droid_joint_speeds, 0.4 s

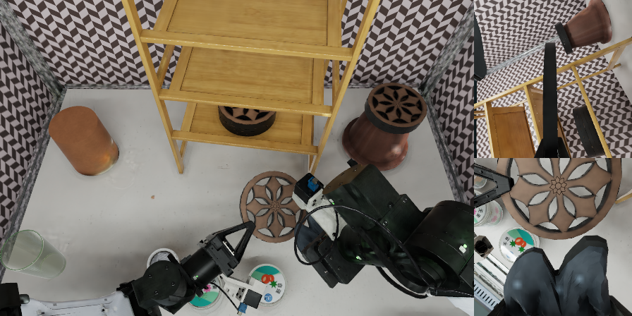R joints 44 66 81 -81 1 1, 172 -143 269, 29 26 -92, 67 -74 0, 73. L joints -62 83 20 65 -14 116, 217 -20 208, 66 -75 3, 33 26 -91, 9. Camera 2 -8 830, 51 1 -86, 1 -100 -1

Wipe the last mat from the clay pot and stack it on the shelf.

[-0.02, 0.09, -0.37, 0.48, -0.01, -0.01, 0.66, 0.01, 0.00, 0.00, -0.01, 0.01, 0.00, 1.00]
